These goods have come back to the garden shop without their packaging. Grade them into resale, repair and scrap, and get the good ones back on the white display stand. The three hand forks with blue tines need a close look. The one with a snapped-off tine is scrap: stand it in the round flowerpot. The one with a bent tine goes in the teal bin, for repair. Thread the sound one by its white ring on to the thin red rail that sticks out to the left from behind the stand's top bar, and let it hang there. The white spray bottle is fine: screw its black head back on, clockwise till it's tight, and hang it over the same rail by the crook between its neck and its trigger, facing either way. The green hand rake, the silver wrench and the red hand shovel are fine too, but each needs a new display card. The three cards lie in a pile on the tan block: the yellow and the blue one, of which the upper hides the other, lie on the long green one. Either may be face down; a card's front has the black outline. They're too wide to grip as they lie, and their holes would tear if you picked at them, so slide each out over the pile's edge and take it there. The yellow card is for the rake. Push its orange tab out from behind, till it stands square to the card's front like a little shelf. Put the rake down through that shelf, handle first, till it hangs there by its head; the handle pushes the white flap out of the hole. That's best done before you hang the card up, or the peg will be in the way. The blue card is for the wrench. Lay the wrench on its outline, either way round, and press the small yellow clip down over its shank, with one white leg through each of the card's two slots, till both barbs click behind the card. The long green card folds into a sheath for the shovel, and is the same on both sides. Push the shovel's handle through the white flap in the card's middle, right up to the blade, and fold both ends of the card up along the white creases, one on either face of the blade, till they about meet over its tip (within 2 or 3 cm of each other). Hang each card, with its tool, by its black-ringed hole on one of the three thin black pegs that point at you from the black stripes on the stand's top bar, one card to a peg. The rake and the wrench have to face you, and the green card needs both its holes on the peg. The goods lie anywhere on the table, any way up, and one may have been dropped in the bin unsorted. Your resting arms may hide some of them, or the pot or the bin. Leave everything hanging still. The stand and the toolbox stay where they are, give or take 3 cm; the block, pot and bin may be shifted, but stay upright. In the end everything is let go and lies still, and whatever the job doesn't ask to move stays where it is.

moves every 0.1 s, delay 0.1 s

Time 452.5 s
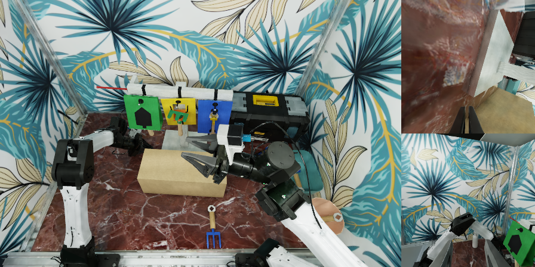C552 R497601317405479521523496597040 L449719396579557523554418518010

L449408520517464494517
L446407524519462492512
L446407525521461489508
L446406525523461486500
L446404522526461483500
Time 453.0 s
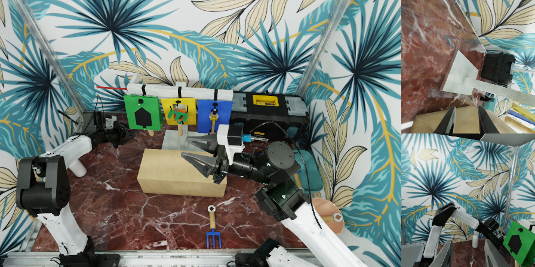C552 R497601317405479521523496597040 L435689401565545561539411523031

L445400520529461481500
L447404517529465480500
L449408514529468480500
L456422511526475483500
L462435508522480486500
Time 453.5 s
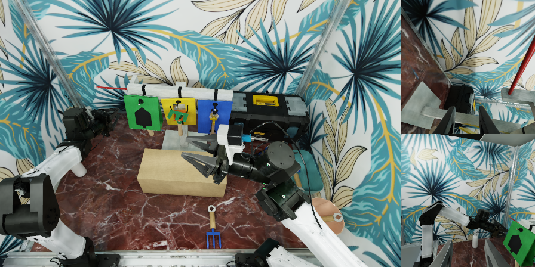C552 R497601317405479521523496597040 L422662408541514590512401510031

L472449513517486491500
L478459518514489494500
L484466523511492497500
L488472527510494499500
L490478520508495500500
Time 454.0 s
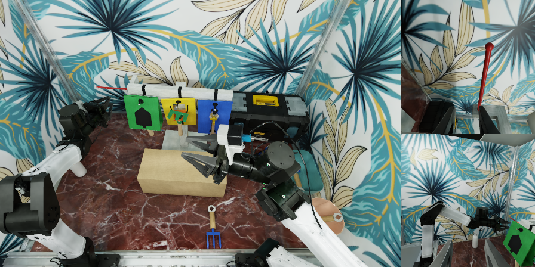C552 R497601317405479521523496597040 L417651415530500595501400500031

L489480511507496501500
L487479505507496501500
L487477504507497501500
L487477504507497501500
L487477504507497501500
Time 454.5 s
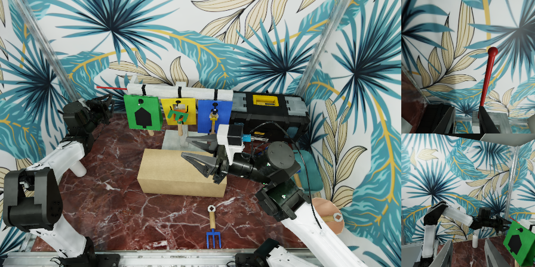C552 R497601317405479521523496597040 L418651417529499596500400499031

L490481503506498501500
L490489502504498501500
L492497501
L496500501
hold
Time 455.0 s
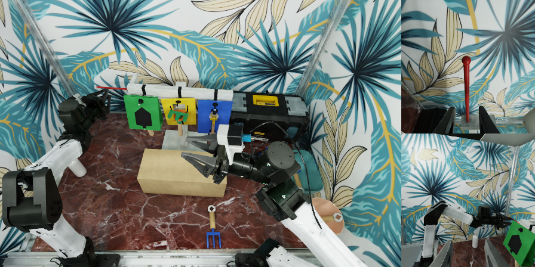C552 R497601317405479521523496597040 L415645418527494596501400493031

hold
hold
hold
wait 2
L501500505
L502500510
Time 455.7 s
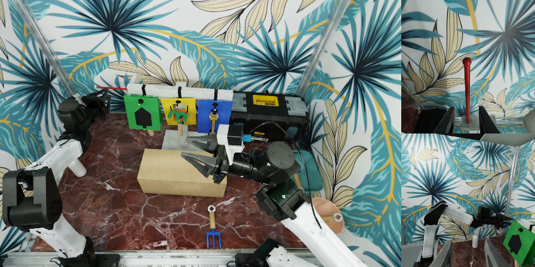C552 R497601317405479521523496597040 L415645419527494596501400493031

L502500510
L503502509
L505503508
L506503509
L505504507
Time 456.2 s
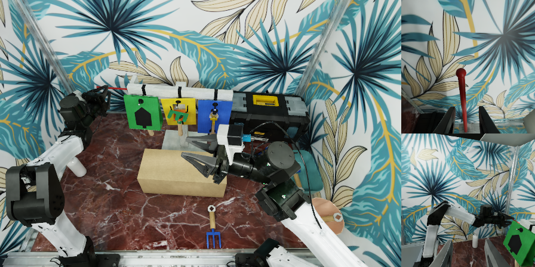C552 R497601317405479521523496597040 L415644423526492596501400491031

L505505506
L506506507
L507506508
L508507507
L507507503
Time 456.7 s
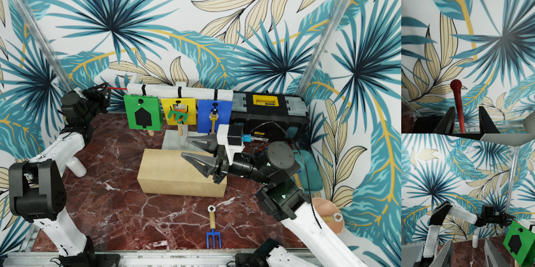C552 R497601317405479521523496597040 L414643426526491596501400491031

L506507501
L506506500
L506505500
L506505500
L505504500
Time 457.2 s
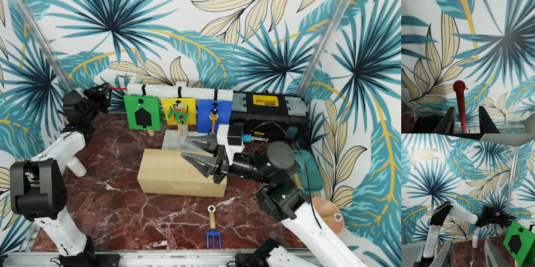C552 R497601317405479521523496597040 L415644426526492596501400492031

L503503500
hold
hold
hold
L500499500501500500469
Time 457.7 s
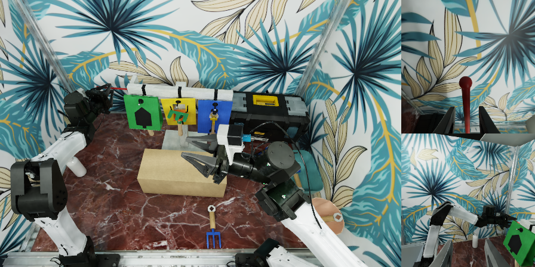C552 R497601317405479521523496597040 L416645426527494596501400494031

L500499500501500500469
L500499500501500500487
L500500500501500500494
L500500500501500500494
L500500500501500500494
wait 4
L502498500
L503496500501500501494
L505494499
L506492499501500502494
L507490498501499503494
L508488497501499503494
L508488494501498503494
L507488492501498504494
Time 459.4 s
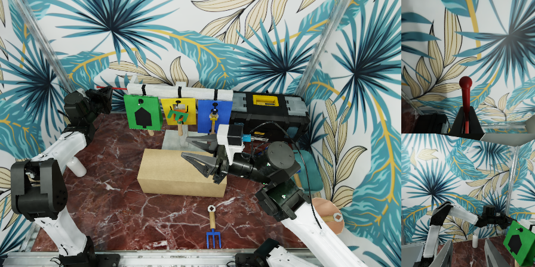C552 R497601317405479521523496597040 L416645426526494596501400494007

L506488489501497504494
L506488487501497504494
L506488487501498504494
L506488488501499504494
L506488490501500504494
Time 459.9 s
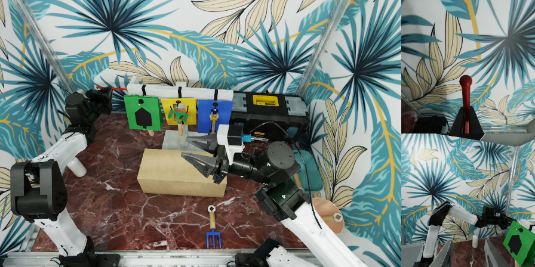C552 R497601317405479521523496597040 L416645426523494597501400494007

L507488490501500504494
L506488490501500504494
L506488490501500504494
L506488491501501504494
L506488493502501504494
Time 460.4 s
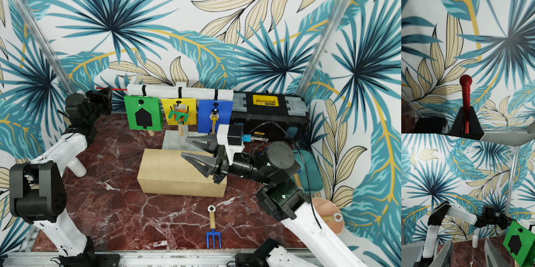C552 R497601317405479521523496597040 L416645425521496598501400495007

L505488495503502503494
L505488497504502503494
L505488498504502503494
L505489498504502503494
L505489498504502503494
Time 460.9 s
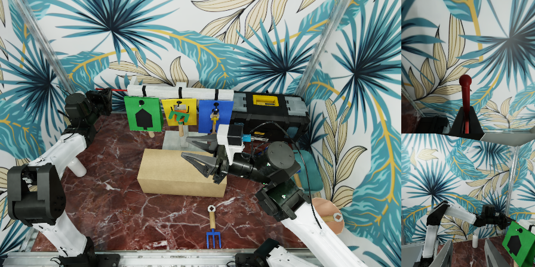C552 R497601317405479521523496597040 L416646424520498598502400497007

L504489499504502503494
L504489499504502502494
L504489499504502502494
L504489499504502502494
L504489499504502502494
L504490499504502502494
L504490499504502502494
L504490499504502502494
L504490499504502502494
L504491499504502502494
L503491499504502501494
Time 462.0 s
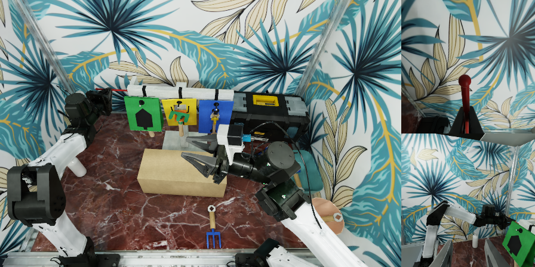C552 R497601317405479521523496597040 L416645424520498598503400497007

L503491499503502501494
L503491499503502500494
L503491499503502500494
L503492499503502500494
L503492499503502500494
L502492499503502500494
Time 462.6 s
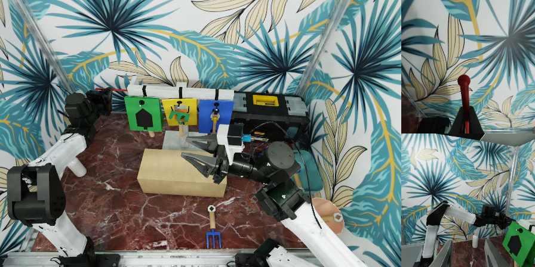C552 R497601317405479521523496597040 L416645424520498598504400497007

L502493499503502500493
L502493499
L502493499
L502493500
L501494500
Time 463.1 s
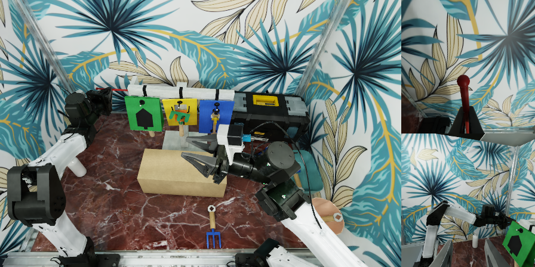C552 R497601317405479521523496597040 L416645424521497598505400496007

L501494500
L501494500
L501495500
L501495500
L501495500
L500495496501499498493
L498495492
L497496488501497498493
L496497485501495498493
L493500484500494498493
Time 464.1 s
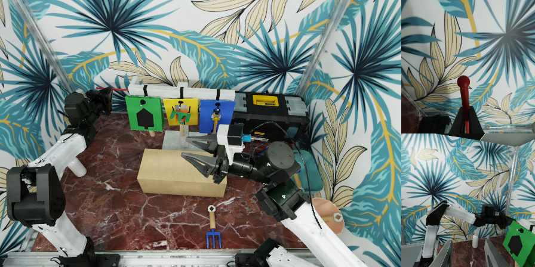C552 R497601317405479521523496597040 L417644423522496597506400495007

L491503486500493497493
L489506491500493496493
L487510494499493496494
L485512497499493495494
L484515497498493495494
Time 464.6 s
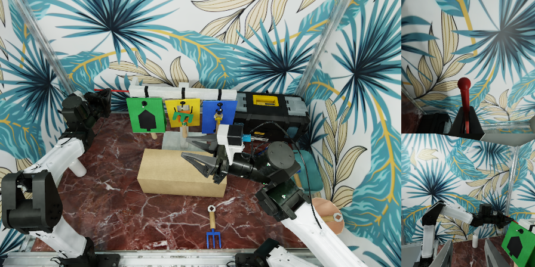C552 R497601317405479521523496597040 L417642419523494597506400493007

L483516498498493494494
L482517498497493494494
L483516498497493494494
L484515499497493494494
L485514499497494494494
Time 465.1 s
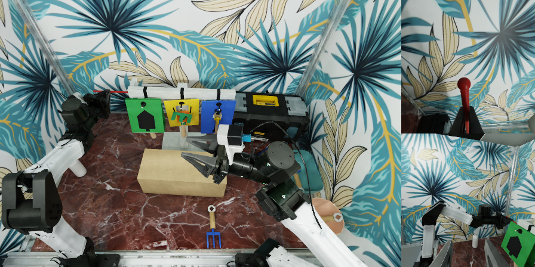C552 R497601317405479521523496597040 L416643418522493597505400492007

L486513499497494495494
L486513499497494495494
L486513499497494495494
L487512500497494495494
L489509501497494496494
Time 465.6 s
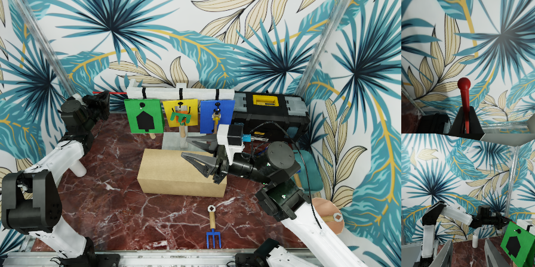C552 R497601317405479521523496597040 L415644418522493597504400492007

L491507501497494496494
L492506501497495497494
L492506502497495497494
L493506502497495497494
L493506502497495497494
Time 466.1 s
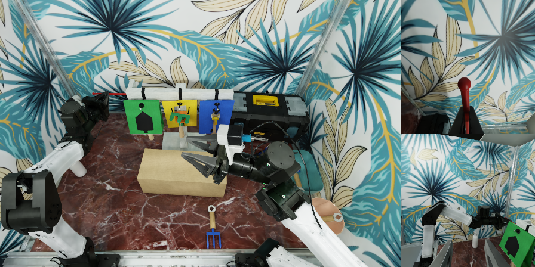C552 R497601317405479521523496597040 L415645418521493598503400492007

L493505502498496498494
L495504502498496499494
L495504502498496499494
L495504502498497499494
L495504502498497500494
